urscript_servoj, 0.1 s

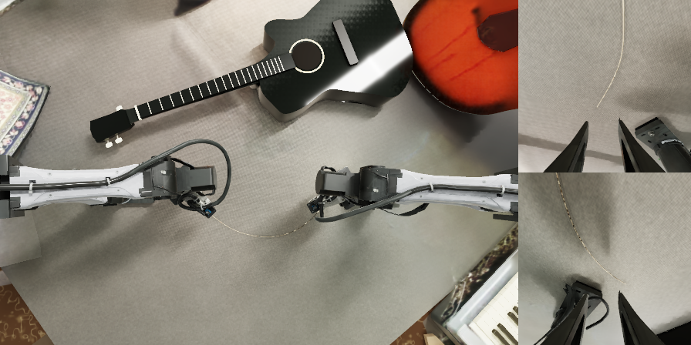R joints 84 64 38 -66 -1 -35, 9 -256 69, -3 -1 -100, 87 50 -3, 37. L joints -84 81 50 -60 1 51, 22 182 70, -1 0 -100, -71 70 1, 37. Camera -3 9 825, 8 -4 -100, 1 -100 4
servoj([1.4712, 1.1114, 0.6643, -1.1443, -0.0225, -0.6144]) # right
rq_move(152) # right
servoj([-1.4699, 1.4160, 0.8747, -1.0408, 0.0158, 0.8884]) # left
rq_move(152) # left

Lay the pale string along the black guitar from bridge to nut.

servoj([1.5126, 1.1268, 0.6465, -1.1173, -0.0018, -0.6360]) # right
rq_move(153) # right
servoj([-1.4965, 1.4280, 0.8498, -1.0159, 0.0024, 0.9407]) # left
rq_move(154) # left
